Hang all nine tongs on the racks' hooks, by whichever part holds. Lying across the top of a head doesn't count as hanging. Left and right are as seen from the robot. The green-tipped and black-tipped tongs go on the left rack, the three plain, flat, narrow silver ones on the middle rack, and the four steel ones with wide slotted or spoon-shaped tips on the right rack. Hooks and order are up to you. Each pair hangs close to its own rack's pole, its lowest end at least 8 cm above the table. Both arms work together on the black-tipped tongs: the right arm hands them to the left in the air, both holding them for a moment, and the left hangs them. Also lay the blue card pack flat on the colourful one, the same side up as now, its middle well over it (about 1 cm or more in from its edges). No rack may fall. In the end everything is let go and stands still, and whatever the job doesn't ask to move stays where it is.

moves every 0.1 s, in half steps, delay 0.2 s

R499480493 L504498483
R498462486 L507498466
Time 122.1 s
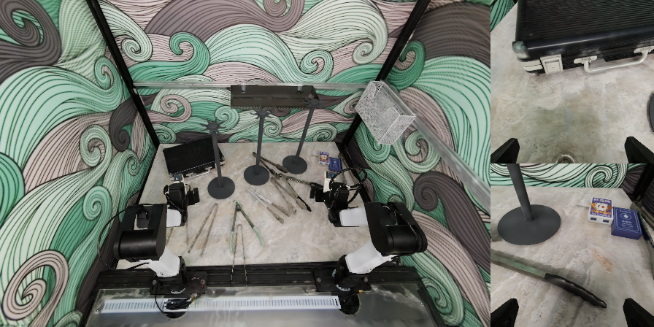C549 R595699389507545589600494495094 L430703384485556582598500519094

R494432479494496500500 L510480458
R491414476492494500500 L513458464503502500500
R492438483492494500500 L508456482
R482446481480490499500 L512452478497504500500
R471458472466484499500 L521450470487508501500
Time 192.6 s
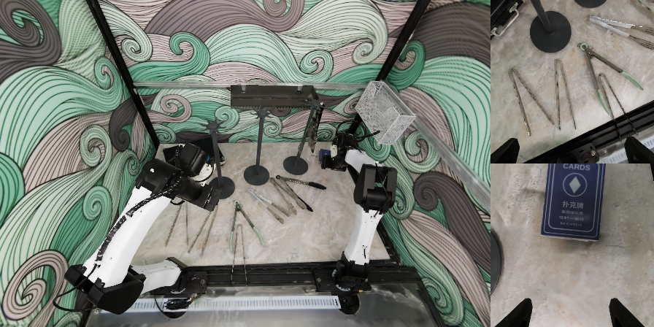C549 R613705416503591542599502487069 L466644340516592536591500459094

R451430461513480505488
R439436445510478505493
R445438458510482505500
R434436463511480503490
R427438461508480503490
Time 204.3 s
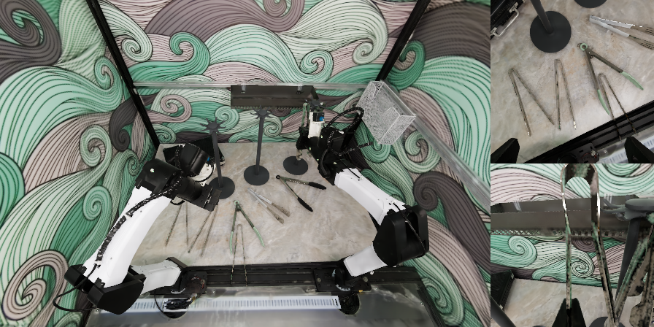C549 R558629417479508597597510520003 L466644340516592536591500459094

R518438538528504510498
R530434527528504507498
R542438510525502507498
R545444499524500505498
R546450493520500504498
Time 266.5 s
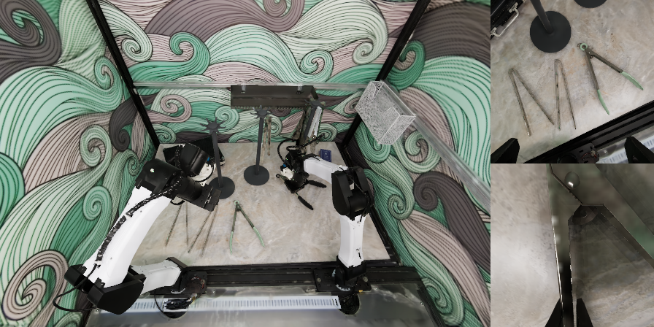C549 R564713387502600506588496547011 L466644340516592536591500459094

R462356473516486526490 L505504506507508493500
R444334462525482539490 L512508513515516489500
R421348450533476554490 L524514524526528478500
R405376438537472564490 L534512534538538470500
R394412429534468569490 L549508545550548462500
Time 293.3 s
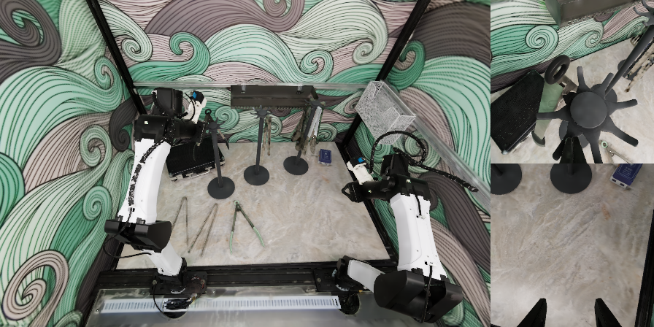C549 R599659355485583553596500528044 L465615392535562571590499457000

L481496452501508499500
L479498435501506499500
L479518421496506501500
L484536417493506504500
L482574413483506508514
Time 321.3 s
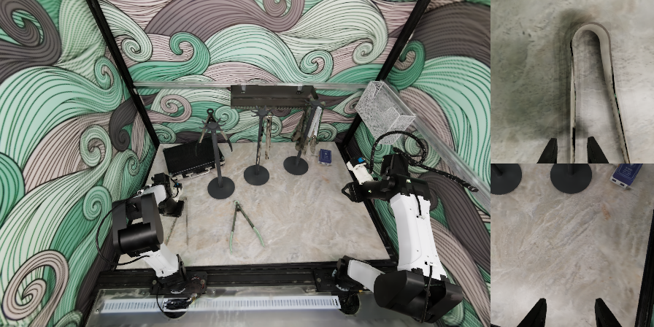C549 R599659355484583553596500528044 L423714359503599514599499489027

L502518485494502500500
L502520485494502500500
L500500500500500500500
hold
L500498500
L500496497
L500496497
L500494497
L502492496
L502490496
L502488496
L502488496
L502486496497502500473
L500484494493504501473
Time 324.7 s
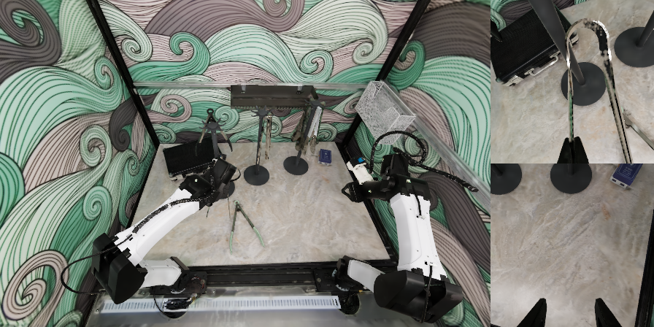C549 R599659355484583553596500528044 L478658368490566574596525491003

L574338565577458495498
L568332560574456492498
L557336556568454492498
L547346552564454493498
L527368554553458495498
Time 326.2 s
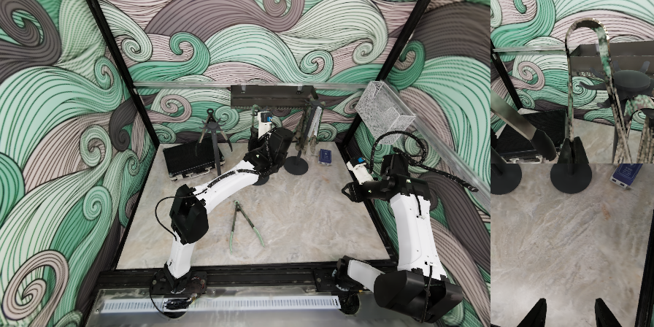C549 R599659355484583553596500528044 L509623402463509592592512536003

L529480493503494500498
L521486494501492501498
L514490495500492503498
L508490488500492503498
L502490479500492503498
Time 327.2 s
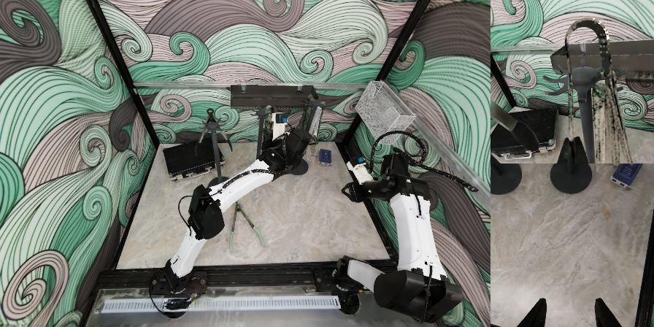C549 R599659355484583553596500528044 L522623397465510593593512534003

L482486462506492503498
L473490476505496506498
L468482480507500505498
L461450481512506495498
L457426483516512488498
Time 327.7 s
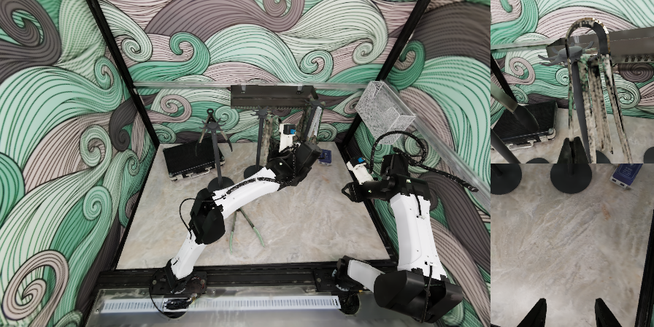C549 R599659355484583553596500528044 L525630391466510594593520532003

L451422488518518487498
L451428494517524489498
L452438501519532491498
L455446504517540492498
L456448505519544494498
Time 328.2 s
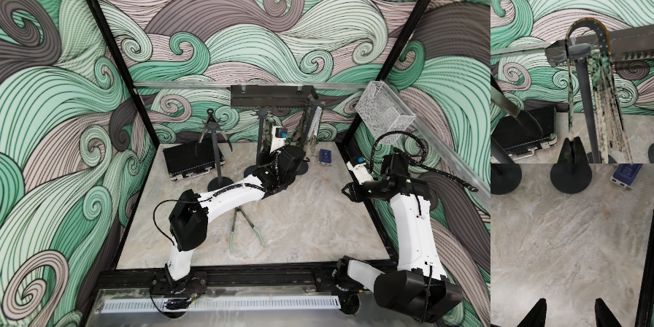C549 R599659355484583553596500528044 L518629391478507597596518520003

L460444507520548492498
L469444507520546492498
L476450509520546492498
L491456508517536492498
L500464506516528494498
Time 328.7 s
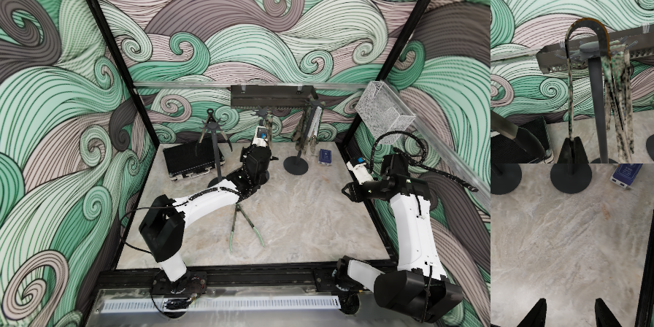C549 R599659355484583553596500528044 L508629396502504600598518497003

L507458496513518493498
L505458490513512493498
L499458487510506493498
L492460488510502493498
L489462488509500495498
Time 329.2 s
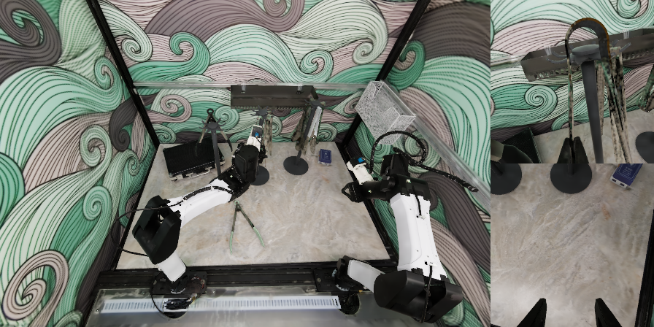C549 R599659355484583553596500528044 L509630398514502599598517486003

L488462490509500495498
L488462490509500495498
L488462490509498495498
L486462488509498495498
L486462488509498495498
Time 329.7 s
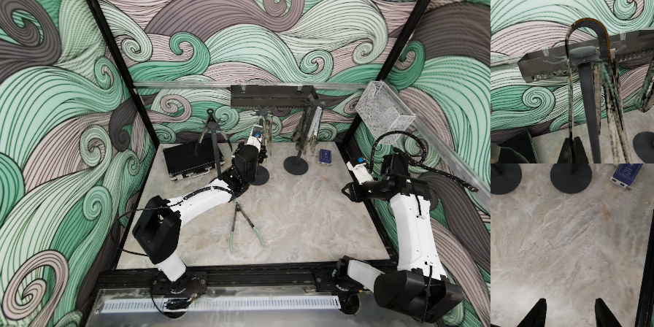C549 R599659355484583553596500528044 L509630398515502599597517485003

L486462488509498495498
L486462488509498495498
L486462488509498495498
L486464488509498495498
L489468491509498495498
L492480494504498496498
L496494498
hold
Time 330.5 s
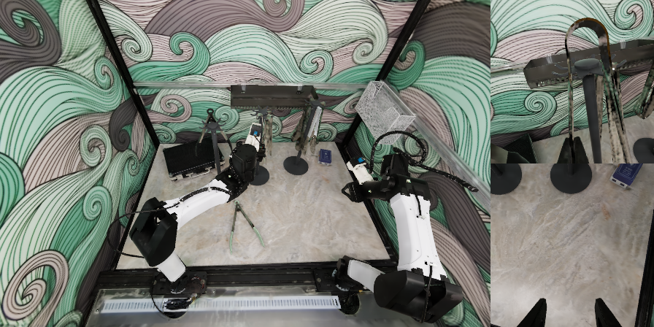C549 R599659355484583553596500528044 L508625397515498599598515485003

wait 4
L491500505500504500498
L485500511500510500498
L478502515500514500498
L484502515500518500498
L496504517500520500498
L505504517500520500498
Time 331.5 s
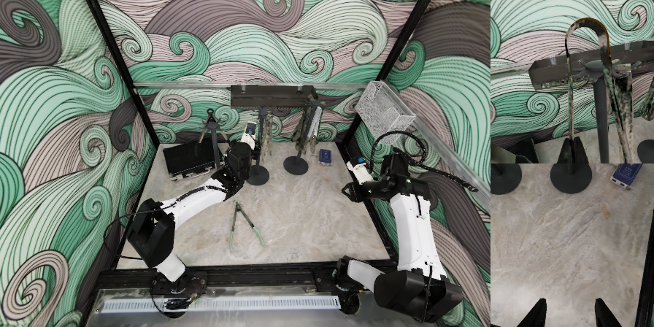C549 R599659355484583553596500528044 L503625399517498599598515484003

L516506521500518500498
L522506524499514499498
L529506528499510499498
L534506537499506499498
L536508543
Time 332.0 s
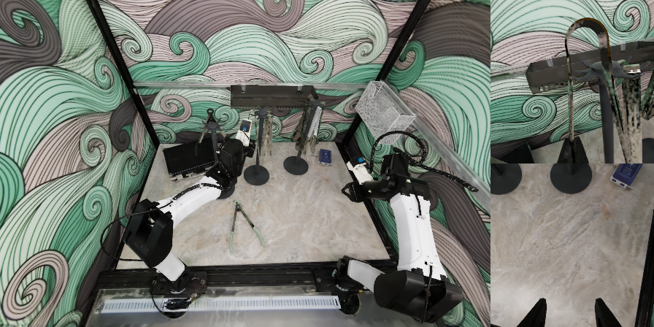C549 R599659355484583553596500528044 L503625402523497597596515477003

L532512544
L528524537
L524536532
L520542525
L518542519
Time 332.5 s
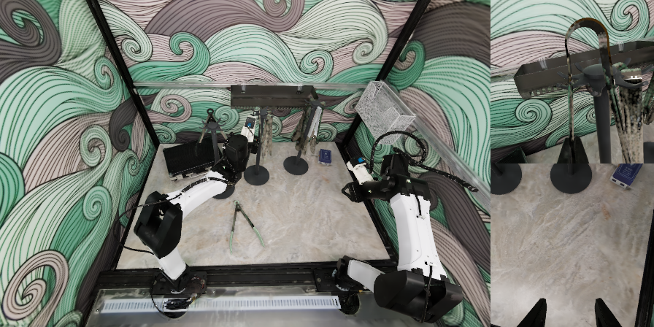C549 R599659355484583553596500528044 L507627407524498597596516477003

L514542515
L512544510
L512542510
L514542512
L514540512
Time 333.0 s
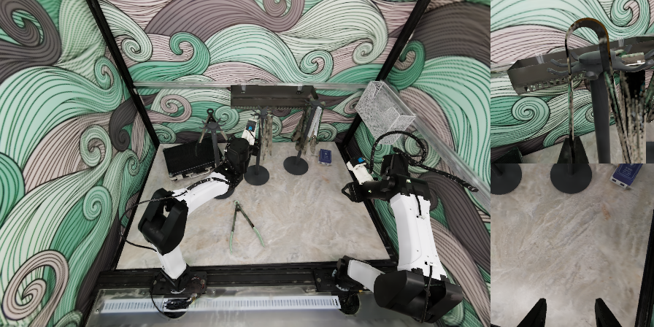C549 R599659355484583553596500528044 L507631408524497597596515477003

L514544512
L514546512
L512540510
L512534510
L512528510
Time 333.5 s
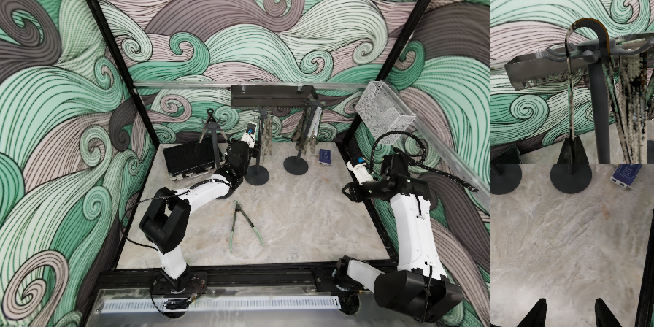C549 R599659355484583553596500528044 L507634409524497597596515477003

L512528510
L512528510
L512530510
L512530510
L512530510
L512530510
L512530510
L511528509
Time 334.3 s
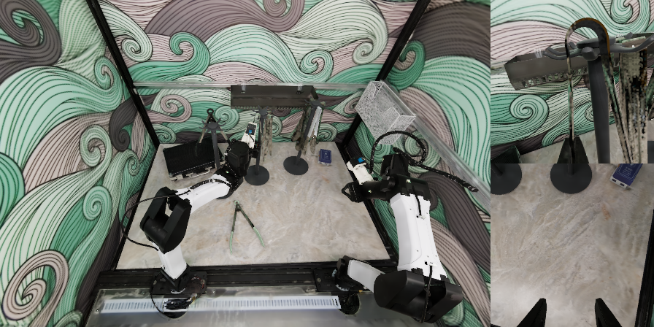C549 R599659355484583553596500528044 L508634409524496597596515477003

L507516505
L501504501
hold
hold
L500500500500502500520
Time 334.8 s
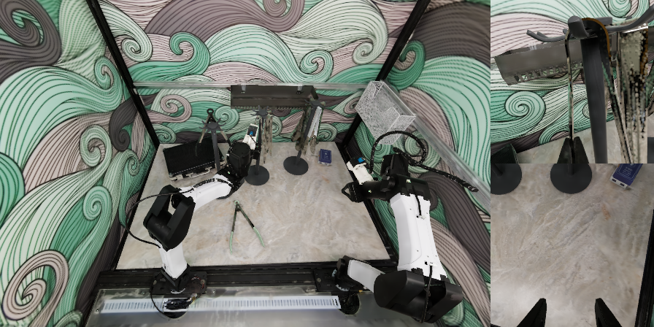C549 R599659355484583553596500528044 L509637410525498597596515475003

L500498500500500500520
L500500500500500500515
hold
L495504480
L490506457
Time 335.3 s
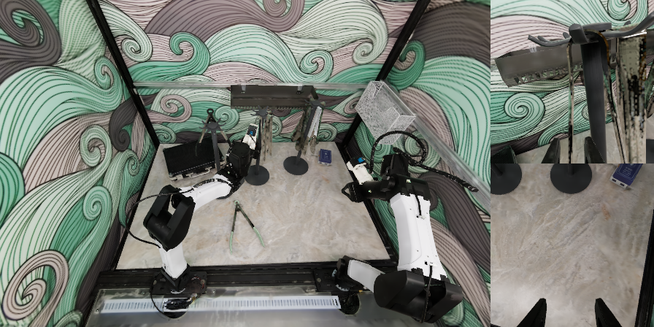C549 R599659355484583553596500528044 L509636410526497597596514475022

L486506434
L481482420
L481480417493494493500
L478496425482488489500
L474540437461480487500
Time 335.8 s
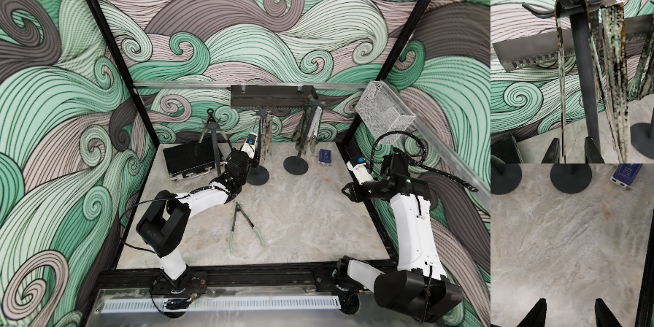C549 R599659355484583553596500528044 L508640399528500596595515473022

L473584444441474489500
L470614444427470488500
L467624443421468488500
L464612438420466487507
L463606433421464485507
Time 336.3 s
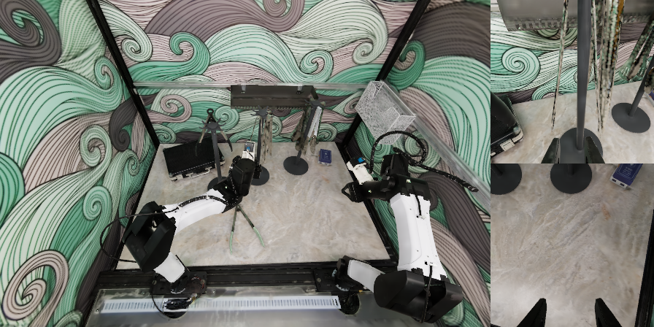C549 R599659355484583553596500528044 L507653388520527594598497480022

L462612426421464488508
L464626419418466491500
L467632414414468495505
L470624411412470496500
L473602411414468495505
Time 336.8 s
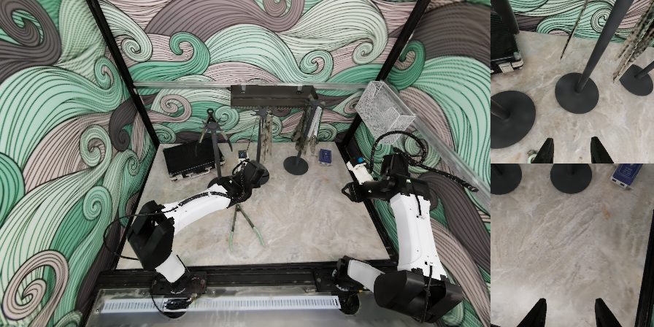C549 R599659355484583553596500528044 L504670378509565576598481504034

L474588410414468498500
L474576410415468502500
L470568411415468505500
L468566412418470508500
L470564414422474509500
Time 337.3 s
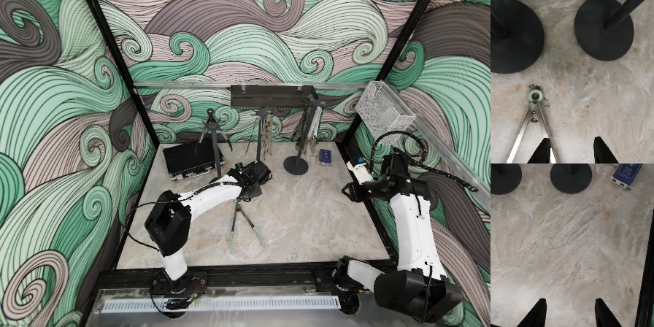C549 R599659355484583553596500528044 L505686367505592538594482531039

L471566424435478509500
L472566431446484509500
L474552445461490508500
L475544455473494512500
L473530462480496513500
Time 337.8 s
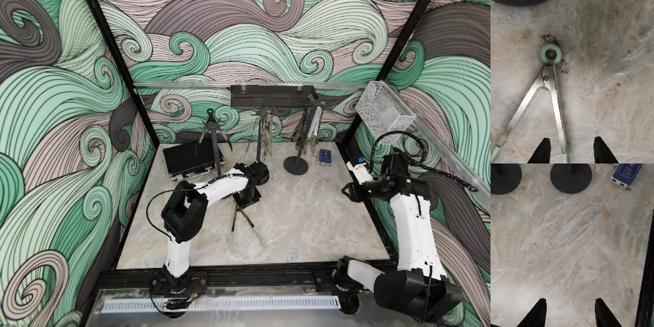C549 R599659355484583553596500528044 L504698359504600507588493547039

L476518471484498512500
L476510473487498512500
L473510473488500514500
L471510475488500514500
L471510475488500514500
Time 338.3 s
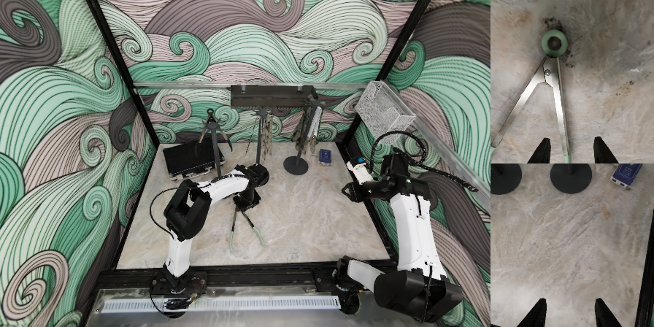C549 R599659355484583553596500528044 L504700358505600503587494548039

L470510473488500514500
L470510473488500514500
L470508473488500514500
L471506475488500514500
L471506475488500514500
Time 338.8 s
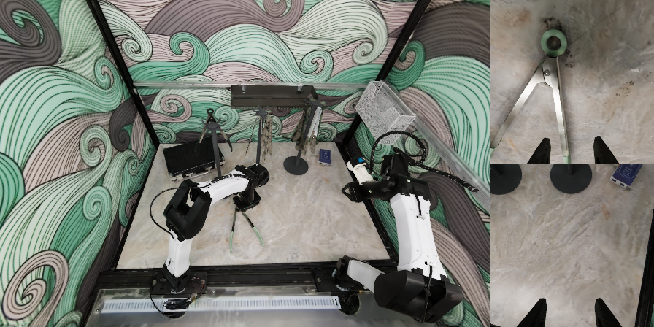C549 R599659355484583553596500528044 L504701358505600503587494548039

L471506475488500514500
L471506475488500514500
L470506476489500515500
L471506475488500514500
L475506479490500512500
L478506482491500511500
L479506484494500511500
L481504485493500510500
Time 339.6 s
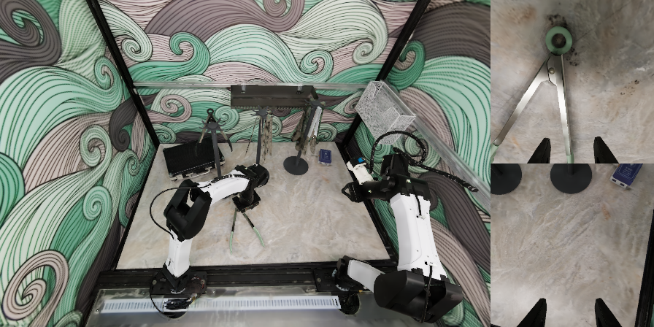C549 R599659355484583553596500528044 L503701357504600501588496548039

L479504486493500510500
L481504485493500510500
L481504485493500510500
L481504485493500510500
L481504485493500510500
L481504485493500510500
L484504488494500508500
L488502492497500506500
L494500497
L496500498
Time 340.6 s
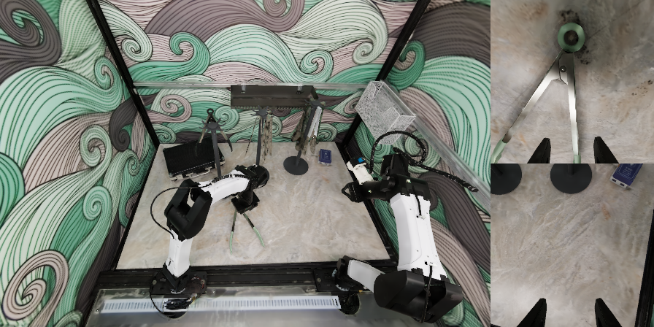C549 R599659355484583553596500528044 L501701355501600498587501549039

hold
L500500494
L503502492
L505502487
L506504486500498503500
L509504483
L509504483501498501500
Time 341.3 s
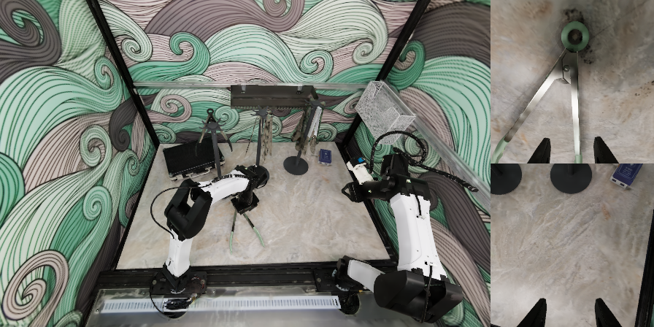C549 R599659355484583553596500528044 L501702355500600497587501550039

L509506483
L509504483501496501500
L512502486
L512502486503496500505
L512504486503498500505
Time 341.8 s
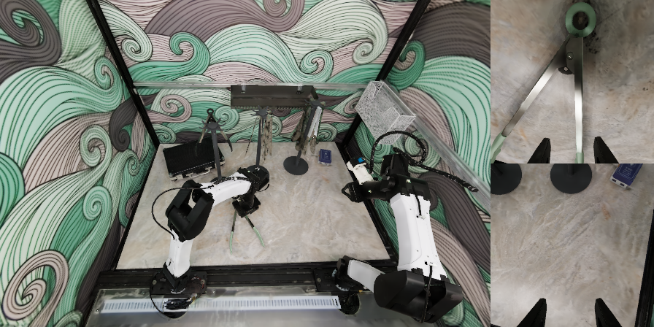C549 R599659355484583553596500528044 L503702351499600496586503551039

L513502488
L513502488504498499500
L513504488
L510504488503496500500
L513502488
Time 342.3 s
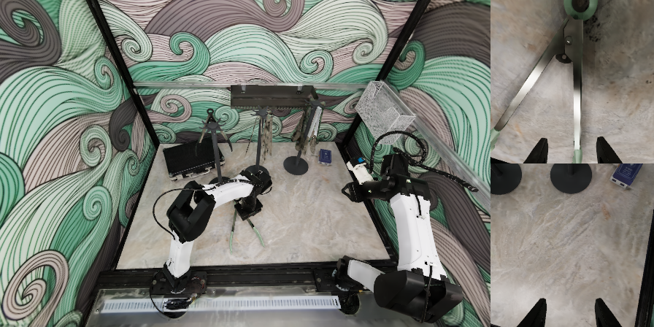C549 R599659355484583553596500528044 L504704349499600496585503552043

L513504488
L512506489
L509510492
L507514496
L506514497
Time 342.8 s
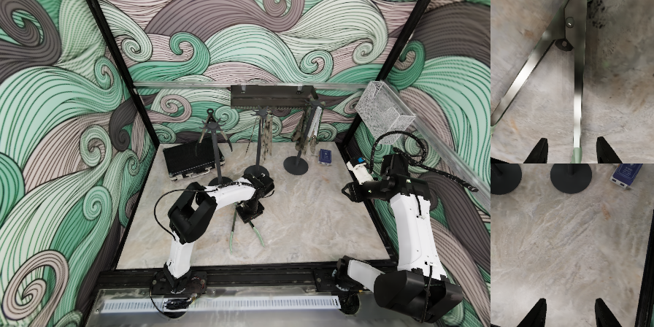C549 R599659355484583553596500528044 L506705347499600496585503553043

L504516499
L504518499
L504518499
L504520499
L506520500
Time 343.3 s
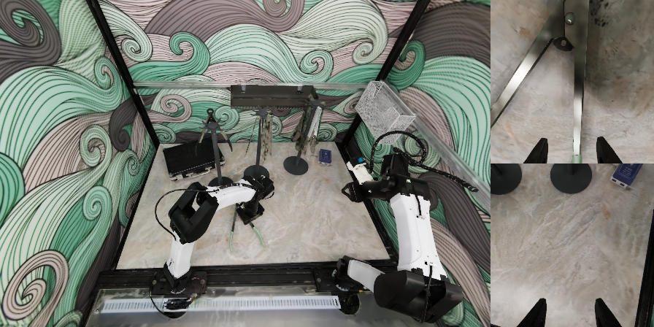C549 R599659355484583553596500528044 L506707347499600497584503554043

L506518500
L504518499
L504520499
L504518499
L504520499
